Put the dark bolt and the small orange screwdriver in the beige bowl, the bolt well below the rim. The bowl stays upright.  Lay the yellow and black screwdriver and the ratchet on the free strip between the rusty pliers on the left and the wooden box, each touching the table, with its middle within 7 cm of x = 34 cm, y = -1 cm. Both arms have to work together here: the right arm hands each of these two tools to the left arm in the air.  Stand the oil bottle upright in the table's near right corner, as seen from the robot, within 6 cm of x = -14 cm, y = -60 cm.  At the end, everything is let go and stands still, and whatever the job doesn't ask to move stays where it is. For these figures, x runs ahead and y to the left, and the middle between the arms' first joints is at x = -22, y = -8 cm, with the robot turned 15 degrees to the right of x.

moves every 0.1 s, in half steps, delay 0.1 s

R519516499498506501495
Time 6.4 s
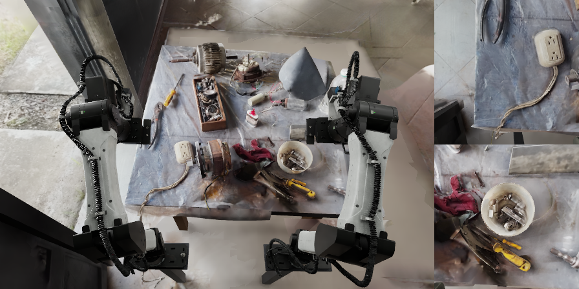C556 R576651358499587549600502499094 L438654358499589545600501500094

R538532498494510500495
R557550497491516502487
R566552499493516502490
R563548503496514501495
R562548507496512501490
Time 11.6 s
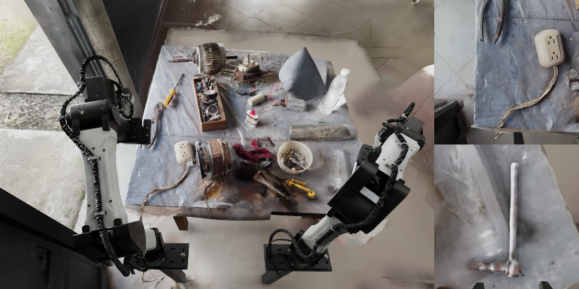C556 R626696355511597523589501454039 L438654358499589545600501500094

R511596505
R515588512
R517578515
R515572514
R508558508
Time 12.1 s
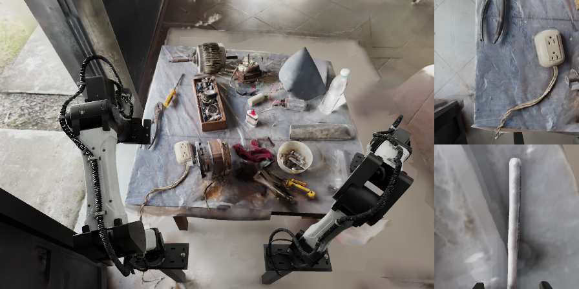C556 R628713357509597522589502454039 L438654358499589545600501500094

R505548505
R503544505
R499546502
R496544499
R494538498
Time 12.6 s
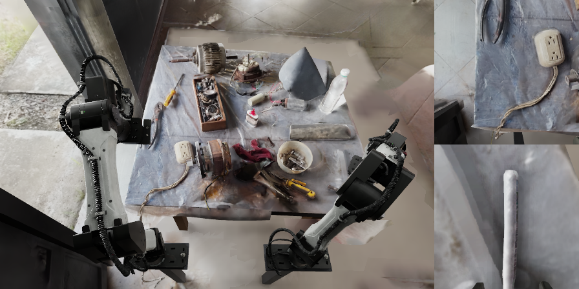C556 R630719359511597524589501454039 L438654358499589545600501500094

R494536498
R493532496
R491536494
R489536493
R489536493
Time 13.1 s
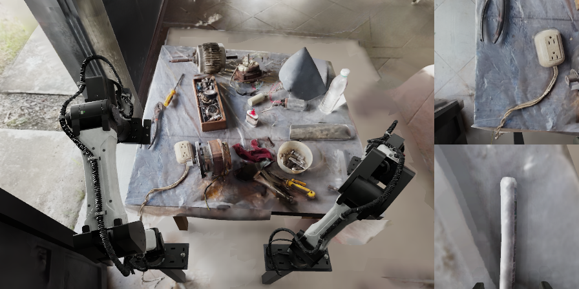C556 R631722360512596524589501454039 L438654358499589545600501500094

R488532491497502503500
R490526491
R488522491497504503500
R488522491497502503500
R489522489495502505500
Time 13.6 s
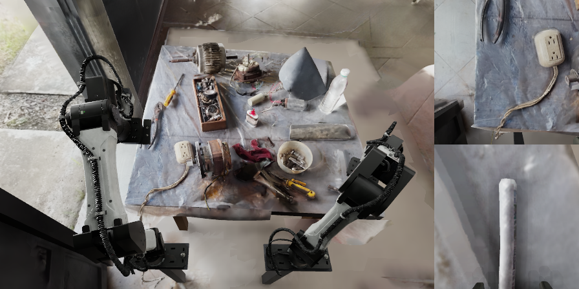C556 R631723361512596524589501454039 L438654358499589545600501500094

R489522489495504505500
R488518491495502505500
R492512492
R497504497
hold
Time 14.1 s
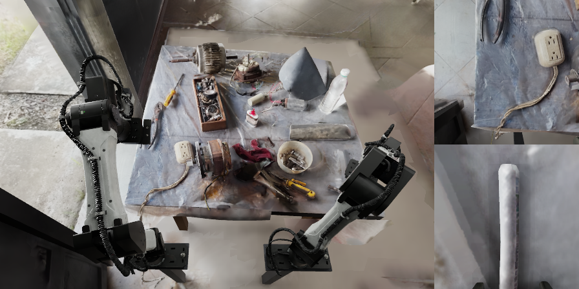C556 R630725359510597522588502453039 L438654358499589545600501500094

hold
R498500499500500500461
R498500499500500500461
R498502499500500500485
R498500499500500500488
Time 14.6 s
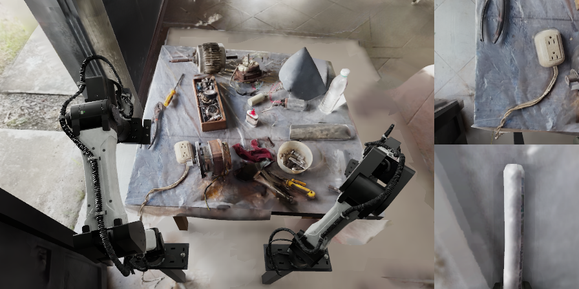C556 R630725359510597522588502452013 L438654358499589545600501500094

R498500499500500500488
R498500499500500500488
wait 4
R498476499 L511500499503496490500
R498452499 L519502499505494483500
R498424499507502504490 L529500500507492475494
R501394502512504508490 L535494499512492470494
R504368507521506508490 L539486500517490467500
R504348516530506510490 L539482500518490465500
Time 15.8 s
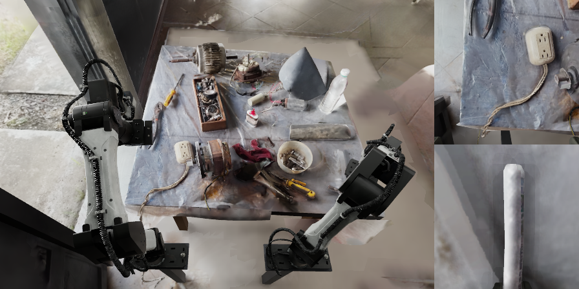C556 R628721358506598520587504452013 L442657358507589544599490504089

R502344517536508514490 L539480502518490465500
R492348514536508520490 L538482504516490465500
R467360514538506527490 L540484505514490462493
R444368514539504531490 L541482503515490461493
R438378514537504531490 L536480504514492464500
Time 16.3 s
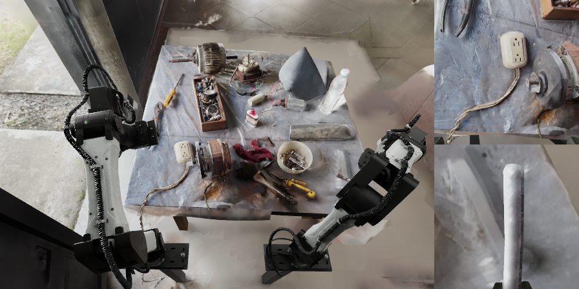C556 R628703359499594534583520448013 L448658357520585549595471510082

R427384517537502531490 L538478504514492464500
R419388522537504531490 L540478505514494462500
R418394521537502531490 L538480504512494464500
R407404520537502533490 L539478502512496464493
R395416519534500536490 L538476504512496464493
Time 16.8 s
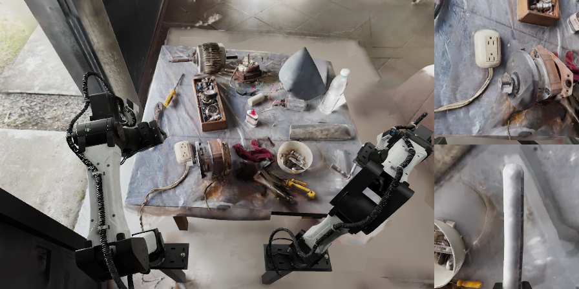C556 R618692360487588545577537449013 L454658357532580551588455514081

R385426518531498539490 L539478502511496461500
R381428519530496541490 L539476502511496461500
R383426518530496541490 L539476502509498461500
R384426516530496543490 L539476502509498461500
R383424518529496545490 L539476500509500461493
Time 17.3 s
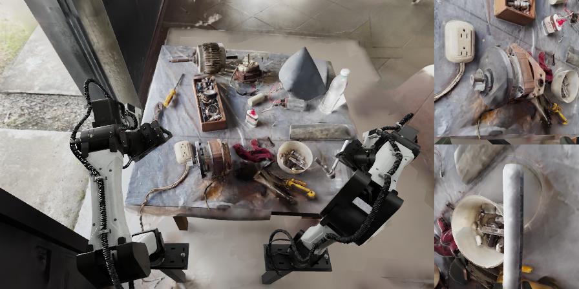C556 R599687362470579553568557454013 L460659357546571553576437518076

R383424518527496545490 L539474500508500463493
R387424519527494545490 L539472500508500463500
R388422517527494547490 L541472501508502463500
R391420520527492547490 L544474499507504460500
R395420519527492545490 L544474498506504462500
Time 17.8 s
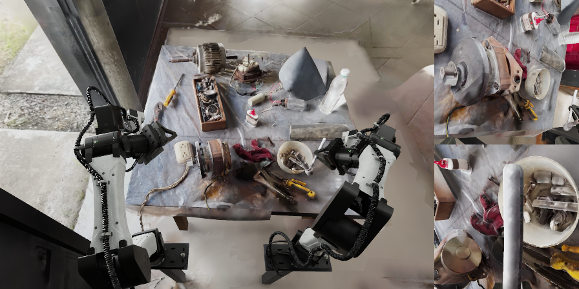C556 R579684363452569554555572457013 L466659357558562553561424521069

R395418521527490547490 L542472497504506462492
R395416519525490546490 L545470496504508462492
R395414519525490546490 L547470496504508462500
R396412517522488548490 L549472495504510462500
R396410515522486548490 L550470493504510462500
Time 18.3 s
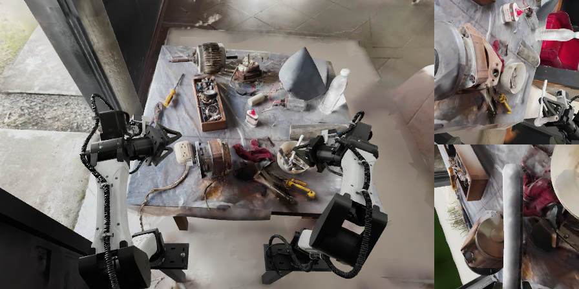C556 R561681364437557553541582460013 L472660357569551551545414525062

R400410516520484549490 L547468494504510464500
R399410514520482549490 L545466494502512463493
R399408512518482548490 L545466494502512463493
R402404511518480546490 L543468493502514463500
R402400511519478545490 L546470490499514465495
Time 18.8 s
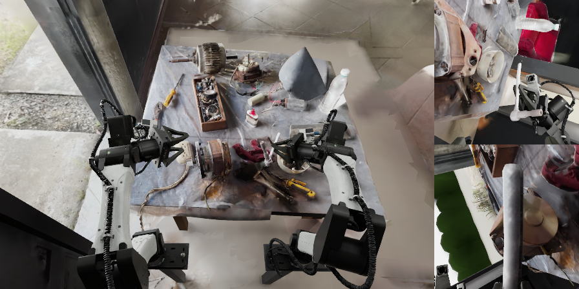C556 R542678366423543547525588460013 L478660357579539547528408529056

R402398511519476545490 L546466490499516465500
R409400508519476543490 L544466489501516467500
R409400506518474540490 L542466489501516467500
R415404506517474538490 L541466488500516469500
R422410506515474535490 L538464490502516471500
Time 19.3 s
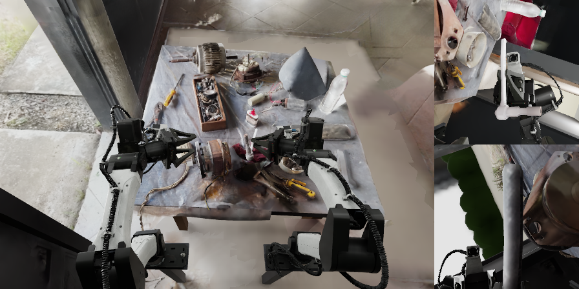C556 R527673368414530541513591459013 L485660356586529542514407534051

R437422502514476531490 L532464490502514476500
R450424501516480525490 L526464488506514479494
R459426499517480521490 L522468487505512483494
R462428496519480520490 L520470487506512485500
R468432495520482518490 L518472486507512489500
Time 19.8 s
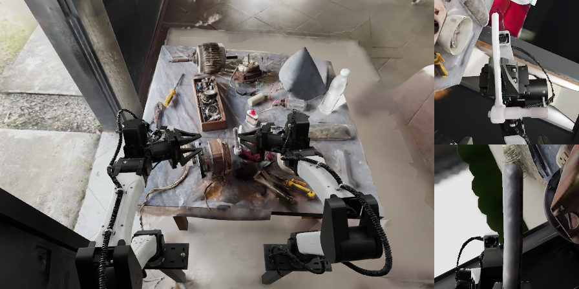C556 R515670370408521533504590456013 L489659357591519538504408539046

R471432494521482516490 L516474486507512489500
R473432493521484516490 L514476485506512491500
R475436493521482514490 L514480485506510491500
R475436493521482514490 L514480487506510493500
R479438492522484512490 L514482487506510493500
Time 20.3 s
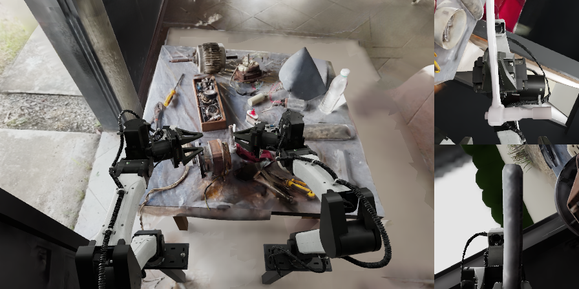C556 R511669370406517530502589455013 L490658356592516536501408539046

R485438494522486512490 L512480487508510494500
R489436493524488511490 L509482488507510496500
R491438494525488509490 L508486488507508496500
R492442492523488508490 L508486488507508498500
R492442492523488508490 L508486488507508498500
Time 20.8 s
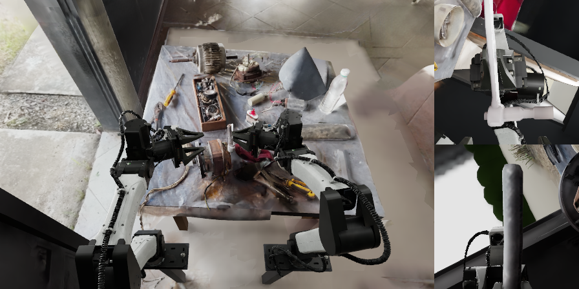C556 R510668370406515529501589455013 L491658356592515535500408539046

R493446494521488508490 L507486489507508498500
R495450496519492505490 L505488491507504498500
R498460499515496504490 L504490495
R500476500510498503490 L501494496
R501490498
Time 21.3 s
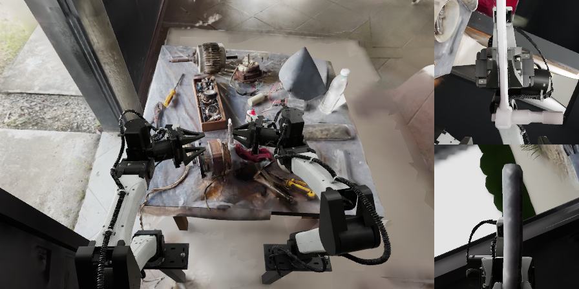C556 R509662370404510525500593462013 L492656355594512533500407536046

R502494501
R502496501 L499504502
R502496501 L499504502
hold
hold
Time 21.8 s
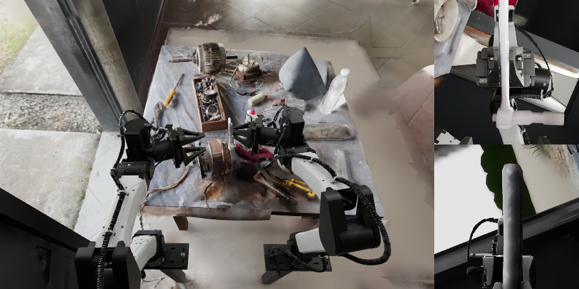C556 R509662369403509525499593464013 L492656355594512532500407536046

hold
hold
R501502502
R501504504
R501504502 L522504510
R501504502 L547506517
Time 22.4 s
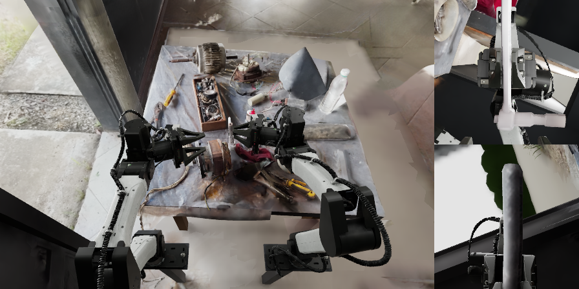C556 R509661369403509525499593464013 L493656355594512532500407536046

R501504502 L565510528
R501504502 L560512539498492501500
R501504502 L549512547498488501500
R501504502 L537508545499486502500
L521502539502488501500
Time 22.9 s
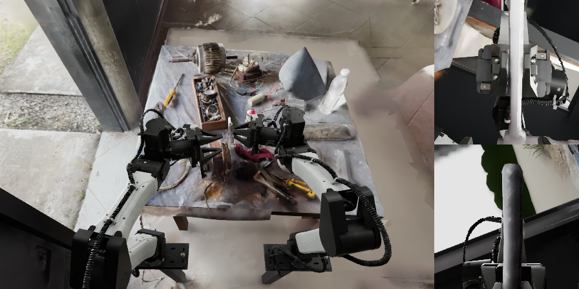C556 R509661369404509525499593464013 L506658356595513527502407538046

L515498535504488501500
L516494531504490499500
L519494528504492501500
L519494528504492501500
L515492529504492501500
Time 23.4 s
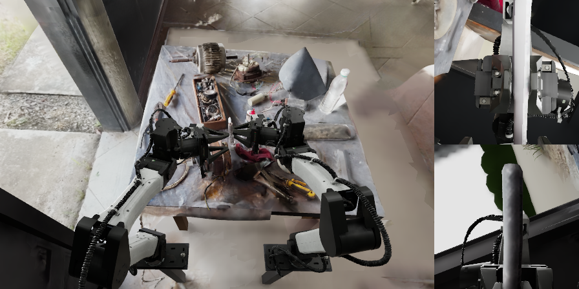C556 R509661369404509525499593464013 L510660358595514528502408538046

L515488529504492499500
L517486529504492499500
L515482529506492500500
L509480527507492498500
L503478526507492498500
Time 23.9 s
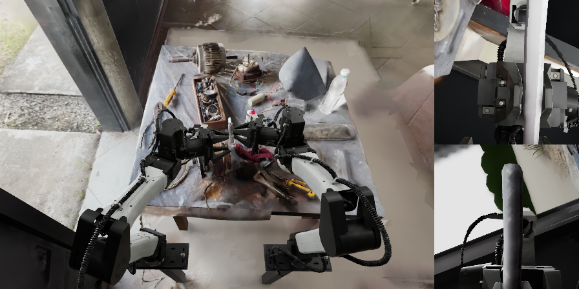C556 R509661369404509525499593463013 L513662359595515529503408539046

L502480523507494498500
L501482521506494500500
L501484521506494500500
L500486516506496500500
L501490511
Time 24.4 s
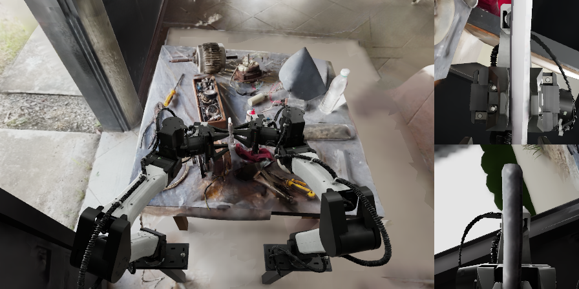C556 R509661369404509525499593463013 L513660361594514531501407537046

L500494506
hold
hold
hold
hold
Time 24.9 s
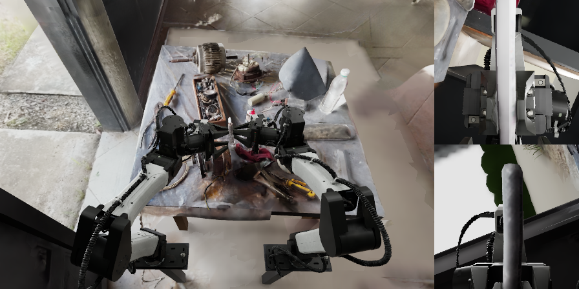C556 R509661369404509525499593463013 L513659362594513532501407536046

hold
L500502500500500500460
L500502500500500500460
L500502500500500500476
L500502500500500500487
L500502500500500500487
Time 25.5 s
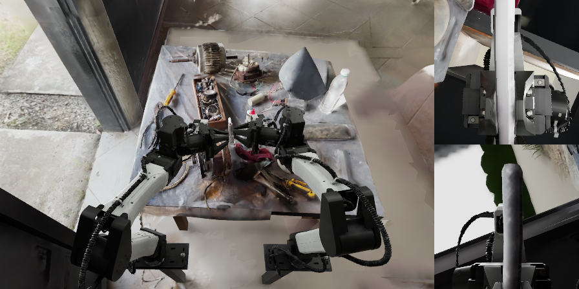C556 R509661369404509525499593464013 L513659362594513532501407536014

L500502500500500500487
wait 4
R500500500500500500523
R500500500500500500523
R500500500500500500518
L499494496
R500504500 L498492493
R500504500 L498492493
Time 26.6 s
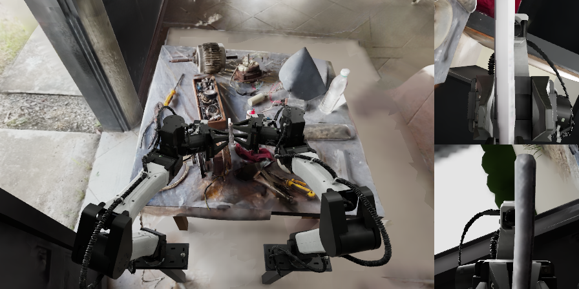C556 R509661369404509525499593463035 L513660363594514532501407538014

R524502494 L474492489
R551500489 L450490484
R570506494508500492500 L430496491508498510490
R572514501514500485500 L423502502515496523490
R553528512523498475506 L431514516518498534490
R538536521529496469506 L439516527520500541490
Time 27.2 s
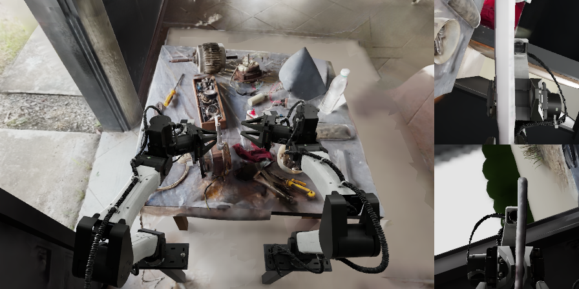C556 R520659372405510530501596470036 L502661365590519539505406534014

R529552529529496462505 L443516534523502544490
R529568537526496459500 L444528539518502546490
R530574541524498457500 L443540541513500549490
R532574544525498453500 L441542542513500551490
R534572542526498451500 L441540540512502553490
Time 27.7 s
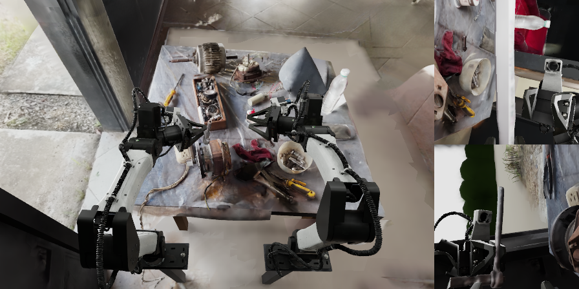C556 R525662380408523533522597495041 L491665374581536546530407520014

R534570542524496451500 L439538539510502555490
R536570541522494450505 L440538538508504554490
R536570541521492448505 L440538538508506554490
R538570537521490448500 L441540536506508554490
R536570535519490447500 L441540536504510553490
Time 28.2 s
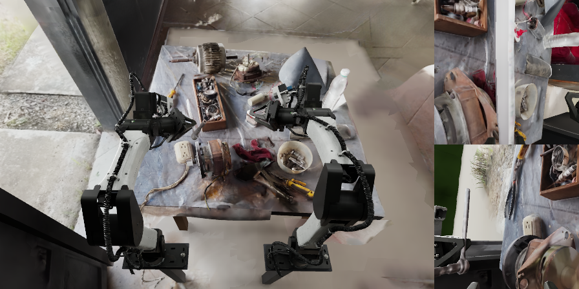C556 R530668392417541538551584519045 L479672384563559550563423510014

R536572535516486448500 L439538533500510554490
R538570535514486448500 L439538533500512554490
R536570535512482447500 L440540531498514553490
R537572531510480447500 L440542529494514552490
R535570530508478446506 L438544529492516552490
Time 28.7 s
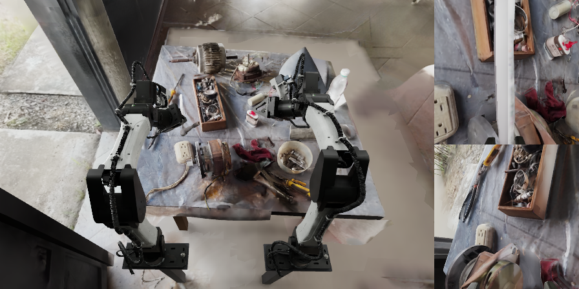C556 R536673402429557542570560537045 L469679393544575549586449502014

R532572527507476446506 L438544529490516551490
R532572525504474447500 L437544526490518551490
R533574524502472447500 L437544526488518551490
R532574521500470448500 L437544524484520552490
R527574516497468449500 L438542522482520549490
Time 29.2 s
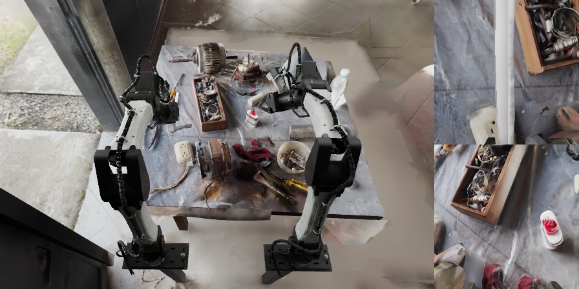C556 R542677411442569543579534552051 L461686401525585545597475492014

R520568503492474461500 L452532510484514537490
R516566496491476466500 L456532501483514531490
R514562494488478470500 L459528497482512528490
R513560497489480472500 L462526502482512526490
R511558497488482474500 L465526501484510522490
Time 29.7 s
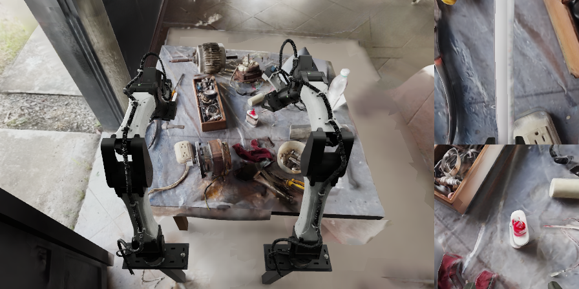C556 R546681418454578541576511565051 L453691408509591541598498481014

R508558488484486481500 L472524490483506516490
R506556487484486483505 L475522487484504514490
R505554489483486485505 L474520489484504512490
R505554491484486483500 L475518493484504512490
R505556491484486483500 L475520493484504512490
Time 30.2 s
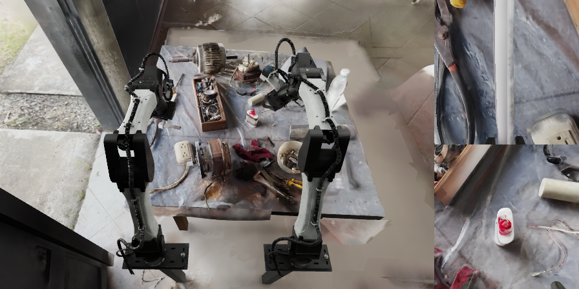C556 R548682420458581540572502570055 L450693410504592539597506476014

R506558487482486483500 L474522491482504514490
R502556484481490486500 L477520485483502510490
R501552480482492491500 L480518482483500508490
R501550475481494495500 L483514479484498504490
R498548477481496495500 L485514479485496502490
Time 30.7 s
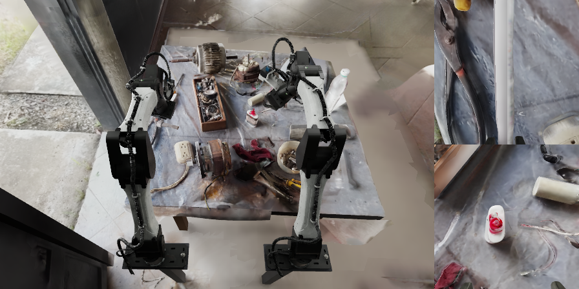C556 R549684422461583539569498573055 L449694411500593537596511473014

R498548477480496497500 L486514482487496503490
R498548477480496497500 L486514482487496503490
R497542481482498497500 L486512482487496501490
R497530487488498497500 L490510485489496501490
R498514491494498498500 L493506488494498500490
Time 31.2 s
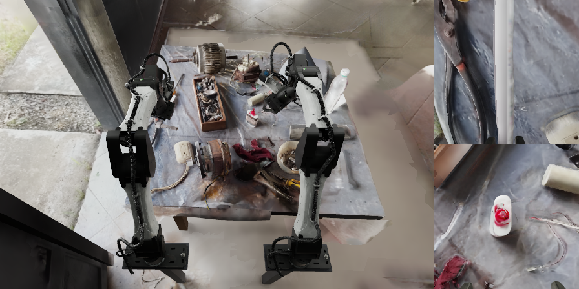C556 R549689419462586533568501574055 L448695410499594534596510473014

R499504496 L500502492
L503502497
hold
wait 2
R495512503 L499518510
R490522508498502499500 L496536522
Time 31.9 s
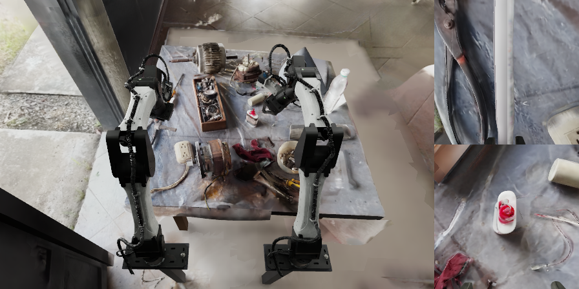C556 R548690418462587531567503574055 L447696409499595532596510473014

R482534514 L490560537
R475542522501502498500 L486578550
R475548524 L485572554
R475558531501504498500 L488570551508500500490
R475566532501506498500 L493568548513502499490
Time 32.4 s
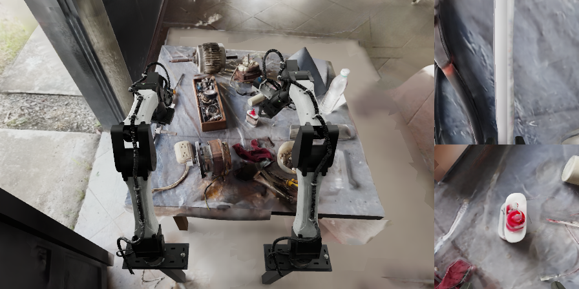C556 R544697419463589528566504575055 L445710413498596526596509474014

R481550530502506499500 L498550539513502499490
R481552532502506499500 L498548529508502500490
R480550534504506499500 L499542520506502500490
R485542531506506500500 L498534516506502500490
R486544529504506501500 L499532512506502500490
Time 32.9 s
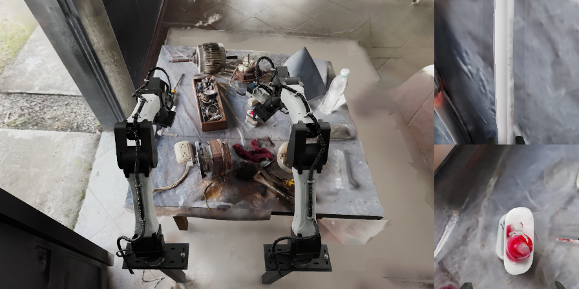C556 R540707422465590527566503575055 L445717416498596529596510474014

R486538527504506501500 L499528512506502500490
R488534528504506501500 L499524512506502500490
R489530526504506501500 L499522512
R490520522506504502500 L499520510
R490518522506504502500 L499522510
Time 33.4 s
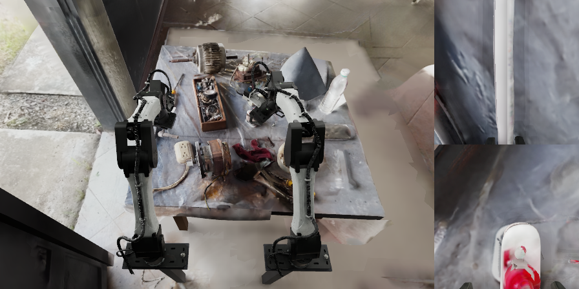C556 R538713424465590527566503575055 L445719417498595530596510474014

R490518520504504501500 L498524508
R490522520 L498526508
R491526518 L498526508
R492518521504506501500 L498524508
R494506521506506502500 L498522508
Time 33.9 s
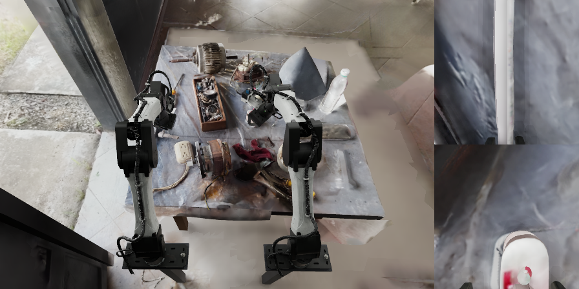C556 R537718425465590526566504575055 L445720417498595530596510474014

R494500521508506502500 L498518508
R495500517506504502500 L498518508
R496502515504504501500 L498516506
R496502514 L498518506
R496502514 L498514506
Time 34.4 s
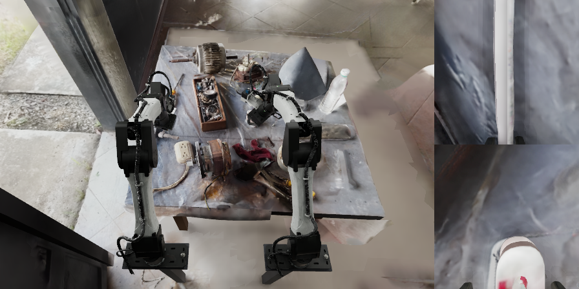C556 R537717426465590528566503575055 L445721417498595531596510474014

R496500514 L500510506
R499496512 L499510502
R499490512 L501510498
R500490508 L501510496
R500494506 L502510494
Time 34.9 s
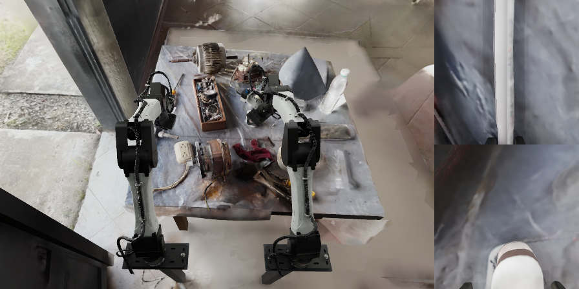C556 R537718427465589529568503574055 L444721418498594533596511474014

L502510494
L500510494
L500510494
L502510494
L502510494
R501500498500500500460 L500510494496500499522
R501500498500500500460 L500510494496500499522
